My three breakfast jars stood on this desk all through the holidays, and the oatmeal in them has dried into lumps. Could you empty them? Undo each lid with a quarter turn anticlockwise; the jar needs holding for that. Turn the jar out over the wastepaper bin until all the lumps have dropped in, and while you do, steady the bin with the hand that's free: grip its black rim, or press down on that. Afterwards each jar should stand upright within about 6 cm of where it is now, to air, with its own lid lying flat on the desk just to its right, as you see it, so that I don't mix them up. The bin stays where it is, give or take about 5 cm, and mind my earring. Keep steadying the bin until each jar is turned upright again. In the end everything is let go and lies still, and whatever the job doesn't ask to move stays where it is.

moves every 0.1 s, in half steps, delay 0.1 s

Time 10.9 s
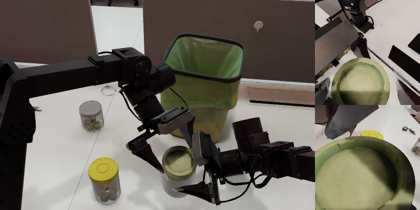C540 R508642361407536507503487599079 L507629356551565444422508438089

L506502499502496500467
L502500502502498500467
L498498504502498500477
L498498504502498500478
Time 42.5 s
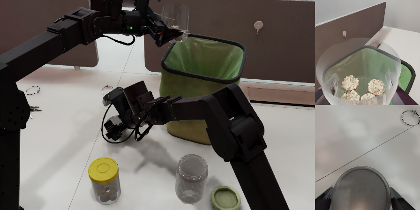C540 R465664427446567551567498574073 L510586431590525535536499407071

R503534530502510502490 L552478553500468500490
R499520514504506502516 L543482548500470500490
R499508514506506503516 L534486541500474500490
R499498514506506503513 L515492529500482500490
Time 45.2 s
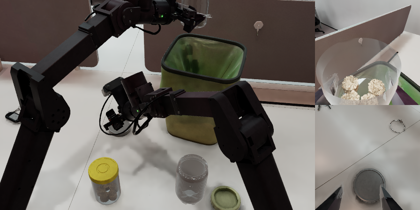C540 R467651424450566557572495569050 L524581442580525555557500418071

R550406426509494491500
R565408431507492493500
R574410436505490493500
R585412445504486496500
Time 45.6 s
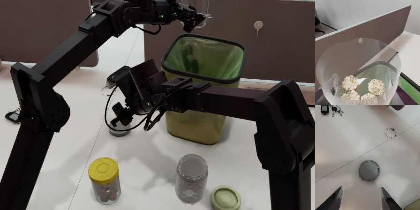C540 R476632411451564559569488571050 L524581442580525555557500418071

R593416452502484496500
R598422459500480498500
R601428465498480498500
R602436473494476499500
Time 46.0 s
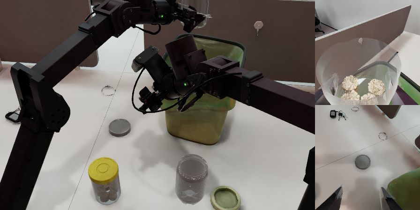C540 R491616404447562557564486575050 L524581442580525555557500418071

R603436481494474501500
R606450493492472503500
R606462499490472503500
R599478508487472505500
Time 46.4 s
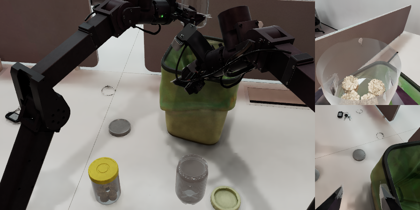C540 R512602404439562549555488582050 L524581442580525555557500418071

R594492512483472506500
R580502512483474506500
R569504509485476508500
R536502498491484507500
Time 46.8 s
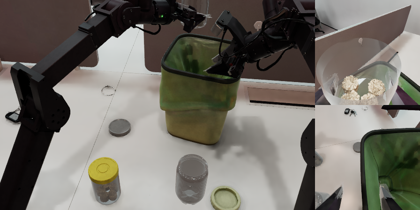C540 R533598410431564535543497590050 L524581442580525555557500418071

R509502487494490505500
R493498487498494504500
R493498491498496504500
R493498491496496504500
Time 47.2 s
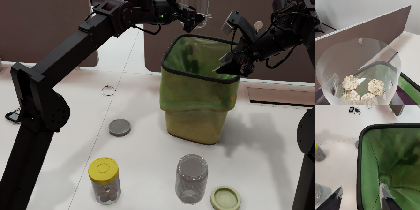C540 R536599410430564531539499592050 L524581442580525555557500418071

R493496491498496504500
R495498492
hold
hold
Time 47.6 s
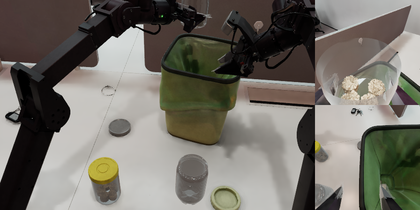C540 R536599409428563529538500592050 L524581442580525555557500418071

hold
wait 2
R492516501
R482530504
R475542511500500500493
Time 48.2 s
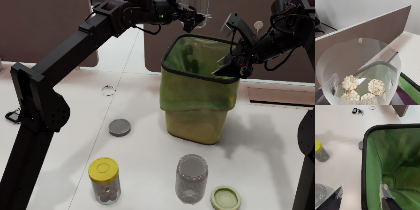C540 R535600409428563529538501593050 L524581442580525555557500418071

R476546517502502500493
R484538516502502498480
R490526515504502498483
R497510510504502498464
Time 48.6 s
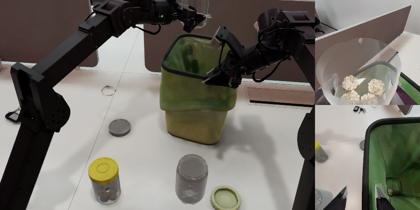C540 R530608410427562527536503593037 L524581442580525555557500418071

R501504508502504498472
R503500506502504498486
R502500504500502498492
R502500504500502498492
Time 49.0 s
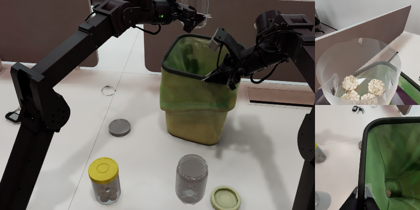C540 R529609410427562528537502593009 L524581442580525555557500418071

R502502504500502498492
R502502504
R502502504
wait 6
L500500500522506516490
L500500500543512530490
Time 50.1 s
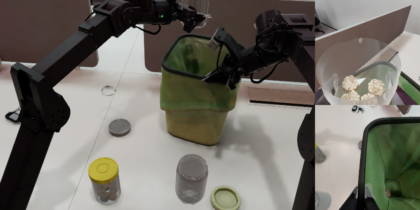C540 R529609410427563528537502593009 L524581442580525555557500418071

L500502500572518549490
L502504500589524561490
L502500500606528571490
L502492498615530576490
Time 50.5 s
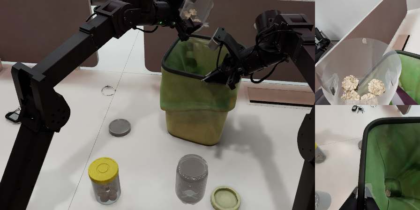C540 R529609410427563528537502593009 L523583443579525556538550423071

L502494498619530578490
L500494498619530578490
L498492498619530578490
L496486496619530578490
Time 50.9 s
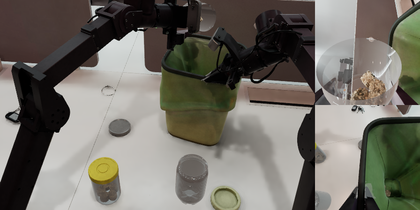C540 R529609411427563528537502593009 L523586445579524556489596474071

L496486496619530576490
L496488498617530576490
L498488498606528571490
L496490498597526564490
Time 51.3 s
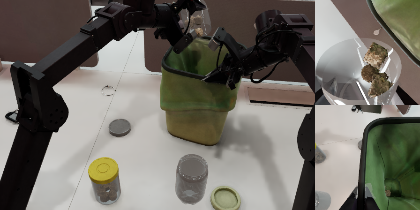C540 R529609411427563528537502593009 L522585446580522555453580537071

L498500498580520554490
L500504500565518545490
L498492498541512526490
L498490496519506512490
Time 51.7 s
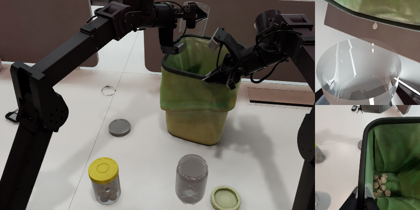C540 R529609411427563528537502593009 L521583447581521554442528576071

L498500498504502504490
hold
hold
L498494496
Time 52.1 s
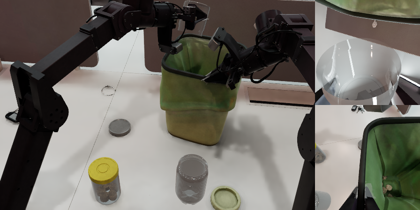C540 R529609411427563528537502593009 L521583447581521554442523578071

L498494498
L500496498
hold
hold
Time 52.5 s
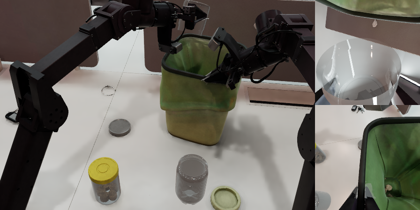C540 R529609411427563528537502593009 L521583447581521554442523578071

hold
L500498498476494484490
L500500498454488469490
L500500500416478445490
L502500500389472425490
L502502500374468415490
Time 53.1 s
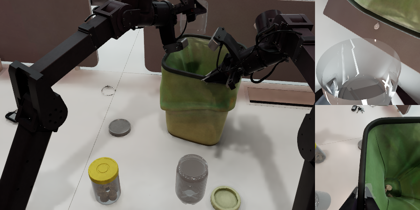C540 R529609411427563528537502593009 L521582446581521555445559559071

L504510502370468413490
L504506500370468413490
L504504500370466413490
L504506500368466413490
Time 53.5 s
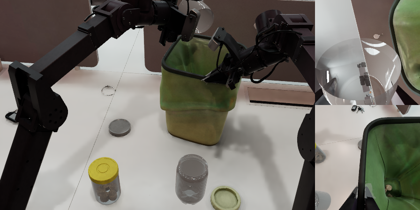C540 R529609411427563528537501593009 L521583444580522556483598486071

L506512501368468413490
L505518506366468414490
L505516506366466414490
L504512504390472429490
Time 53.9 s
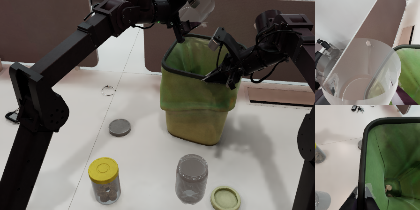C540 R529609411427563528537501593009 L523581442580524556537553424071

L502512504414478445490
L483524506444484464490
L460536506461488476490
R500498500500500500532 L434536507478488484490
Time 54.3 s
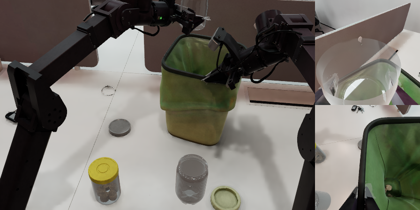C540 R529609411427563528537501593009 L522584442580527554557498418071

R500496500500500500532 L422526506493490487490
R504478496500498502538 L416532503499492492490
R505458489500498504519 L414542503502494496490
R520438480499496506526 L414552501
